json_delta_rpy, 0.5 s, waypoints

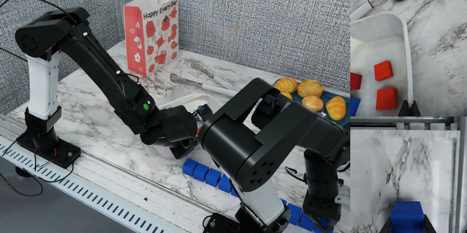R 124 -435 42, -3 -35 -94, -100 1 3, 30. L 196 -69 62, 74 -24 -62, -50 -82 -27, 5. Camera -366 -326 658, 67 38 -64, 49 -87 0

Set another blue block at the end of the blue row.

{"right": {"position": {"x": 7.1, "y": 2.0, "z": -13.7}, "rotation": {"roll": 1.0, "pitch": -1.9, "yaw": 0.3}, "grip": 0.15}, "left": {"position": {"x": 0.2, "y": 0.2, "z": 0.1}, "rotation": {"roll": 0.0, "pitch": -0.2, "yaw": 0.0}, "grip": 0.03}}
